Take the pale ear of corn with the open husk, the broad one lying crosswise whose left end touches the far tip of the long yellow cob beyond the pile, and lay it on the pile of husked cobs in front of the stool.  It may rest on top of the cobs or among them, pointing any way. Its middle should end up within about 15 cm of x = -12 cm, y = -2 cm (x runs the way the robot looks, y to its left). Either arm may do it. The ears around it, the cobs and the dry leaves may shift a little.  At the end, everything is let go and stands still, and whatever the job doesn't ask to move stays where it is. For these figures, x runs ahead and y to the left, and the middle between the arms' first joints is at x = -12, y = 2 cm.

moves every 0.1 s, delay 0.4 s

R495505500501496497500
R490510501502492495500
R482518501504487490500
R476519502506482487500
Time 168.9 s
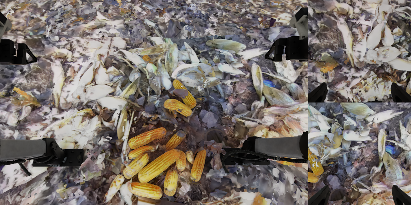C565 R608606343501588548600500497093 L390608344501590543600499499093

R475519503509480485494
R478517507510480484494
R479518509511480483495
R479518511511480483500
R479519510511480483500
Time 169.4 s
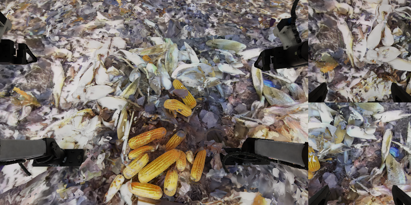C565 R601614341501588548599493511092 L390608344501590543600499499093

R479518511511480483500
R479517511511480483500
R479517511511480484500
R479518511511480484494
R479518511511480484494
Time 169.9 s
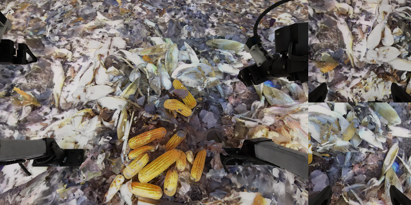C565 R590625341502584555589474537087 L390608344501590543600499499093

R478519511511479484495
R478519512512479485500
R479519512512479485500
R479518513512479485500
R479518514512479485500
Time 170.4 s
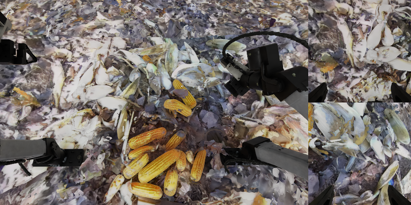C565 R581637341501579561568455557081 L390608344501590543600499499093

R480517514512480486500
R485512512509485490500
R488510511508487491494
R489507511508488493494
R490510509507489493500
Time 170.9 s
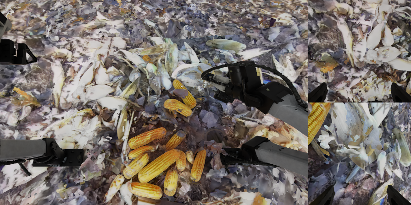C565 R573649342497574567541439568080 L390608344501590543600499499093

R491510507505490493500
R492507507505491495500
R493506506505492495500
R494506505504493496500
R495507504503493496500
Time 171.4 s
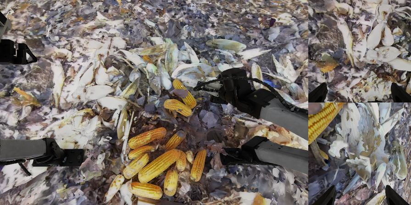C565 R569656344494570571523432569074 L390608344501590543600499499093

R495507504503493496500
R495506503503494497500
R496504502502496499500
R496501502502497500500
R497500501
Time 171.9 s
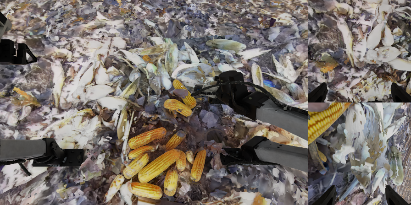C565 R568659346492568573513428568074 L390608344501590543600499499093

R498501501
R498502500
R498502500
R498501500
hold
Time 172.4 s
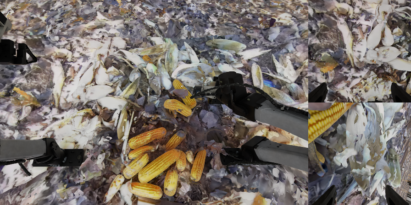C565 R568660347491566574510426567074 L390608344501590543600499499093

hold
hold
hold
R500506505
R500510510
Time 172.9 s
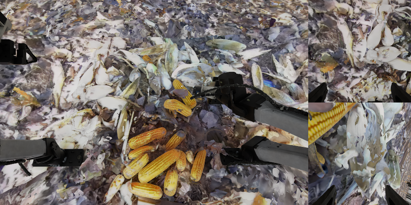C565 R567660347490566575509426567074 L390608344501590543600499499093

R500517518500501499500
R500517524
R500510521
R498504522504500501500
R497499522506500502500
R497502523505500501500
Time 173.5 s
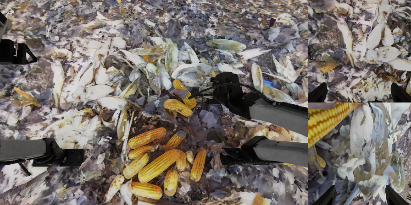C565 R567665349491568573508428569074 L390608344501590543600499499093

R497500520504500501500
R497496519505500502500
R497495518504500502500
R498495517504500502500
R498496516503500501500
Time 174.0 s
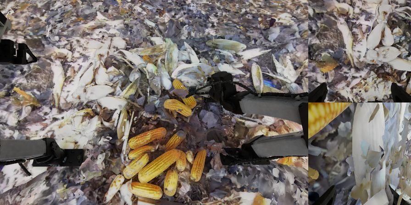C565 R567672354492569572507428569074 L390608344501590543600499499093

R498495513503500501500
R498496513
R498497514
R499496513502501501486
R499495510502501501486
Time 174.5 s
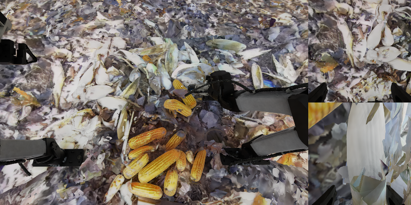C565 R566674358492567573507427568074 L390608344501590543600499499093

R499496506501501501492
R500498504
R500498504
R500498504
R500498503500500500460
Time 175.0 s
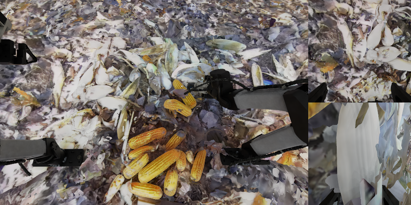C565 R566674361491566575508426566061 L390608344501590543600499499093

R500498503500500500460
R500501499499500500460
R500500500500500500460
R500500500500500500460
hold
hold
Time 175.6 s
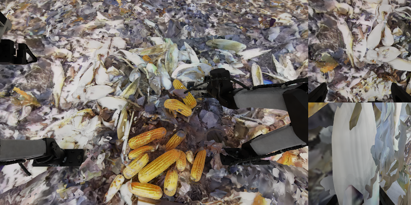C565 R566674362491566575508425566047 L390608344501590543600499499093

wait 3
R500492498
R499483496
R497469491499498500490
R493456486500496500490
R484445479499489501490
R473438474498482502490
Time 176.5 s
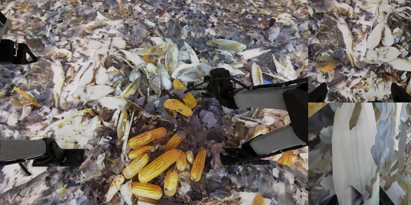C565 R566674361491566574508426567047 L390608344501590543600499499093

R466444472498479503490
R464455470498478502490
R467469467496480501490
R468477465495481501490
R467475467497482502490
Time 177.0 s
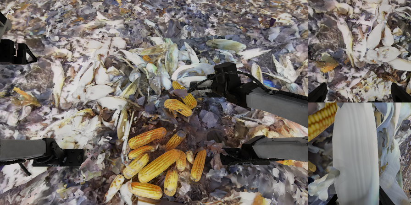C565 R563660353486572568500431572047 L390608344501590543600499499093

R466472469499482504490
R464471470500482505490
R464473470500482505490
R464475470500483505490
R464477469499483506490
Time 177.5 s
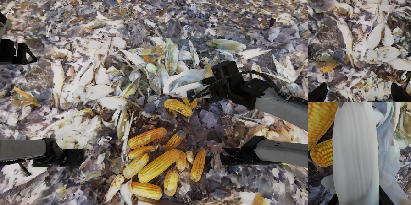C565 R552653339472579554480440577047 L390608344501590543600499499093

R463478468499483506490
R463479469499483507490
R462481468498483507490
R462485468497483507490
R462487468496483506490
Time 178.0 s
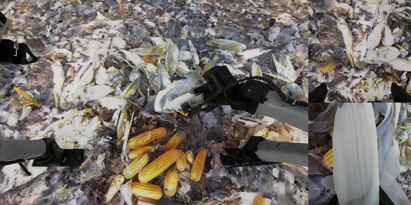C565 R541650325462583540462446575047 L390608344501590543600499499093

R462491467496483506490
R461492466496483506490
R462492466496483507490
R461494466495483507490
R461496467495483508490
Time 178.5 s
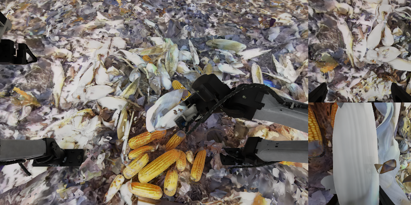C565 R530649312454585525446451568047 L390608344501590543600499499093

R460497467495483509490
R460503469495483509490
R462504472496484510490
R465505477496485510490
R469502480497487511490
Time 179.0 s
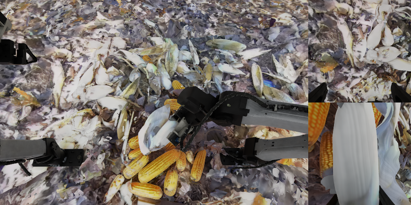C565 R521654298454588507431459560047 L390608344501590543600499499093

R475503484498490510490
R480504487499493509490
R485506489499495508490
R487505491499496507490
R488503491500497507490
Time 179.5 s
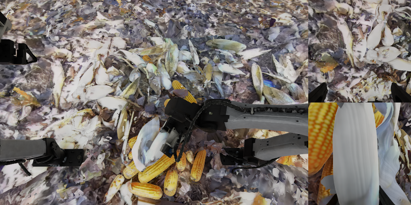C565 R513660289453588495423462551047 L390608344501590543600499499093

R488499492500497507490
R490500492499497506490
R491503493499498505490
R492505493499498505490
R493505493499498505490
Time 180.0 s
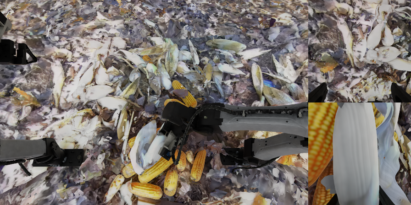C565 R510664288451587493423460549047 L390608344501590543600499499093

R494503492498498504490
R495502492498498503490
R496502491498498503490
R496501491498497502490
R496501491498497502490
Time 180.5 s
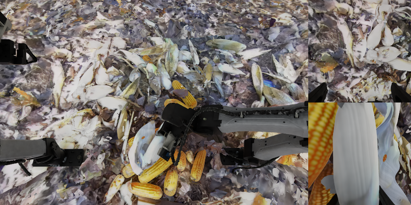C565 R509665288448585494424457549047 L390608344501590543600499499093

R497501491498497502490
R497501491498498502490
R499501493498498501490
R500500493498498500490
R500500494498498500490
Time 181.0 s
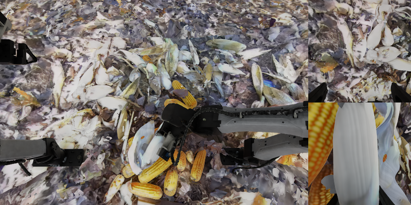C565 R509666288447585494424456548047 L390608344501590543600499499093

R500500494498498500490
R500500495
R500500495
R501500498
hold
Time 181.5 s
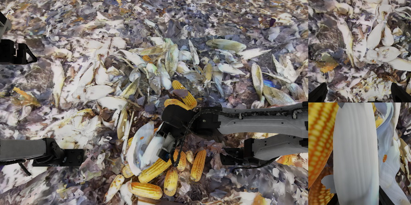C565 R508666287446584494425455548046 L390608344501590543600499499093

hold
hold
R502501501
R502501501
R502501501
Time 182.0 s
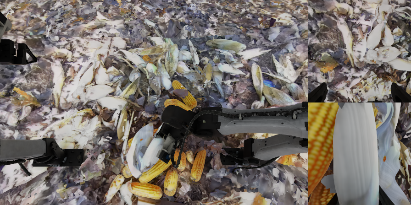C565 R508666286446584492424456548046 L390608344501590543600499499093

R502501501
R502501501
R502501501
R502501501
R502501501
R502501501500501499522
R502501501500500499522
R502501501500500499519
R501501505
R500500507503502499500
R500500507503502500500
R506491507503502500500
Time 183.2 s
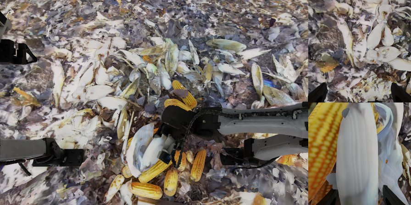C565 R508666284446583489423457548066 L390608344501590543600499499093

R511481507503502500500
R522464507
R529448509502502501500
R530443509
R530447506
R523469500
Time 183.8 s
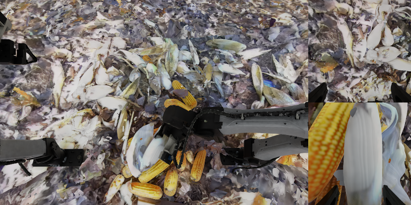C565 R510665284448585489422458547066 L390608344501590543600499499093

R515487497498498497500
R507496496498498498500
R502496498
R499494500
R498493500
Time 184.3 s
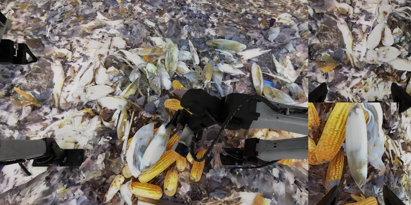C565 R520647288445583493425455548066 L390608344501590543600499499093

R498493501
R498494501
R498496501
R499497500
R499497500
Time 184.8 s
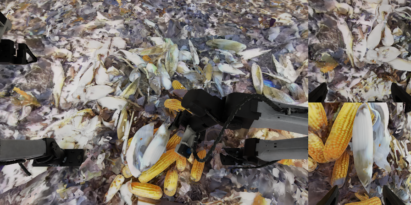C565 R521647287448585491423458547066 L390608344501590543600499499093

R499498500
hold
hold
hold
hold
hold
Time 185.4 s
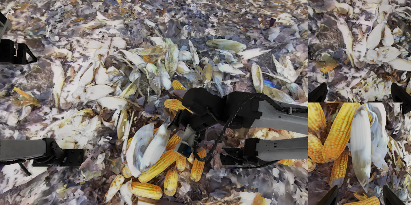C565 R521646287447584491423457547066 L390608344501590543600499499093

hold
hold
hold
hold
hold
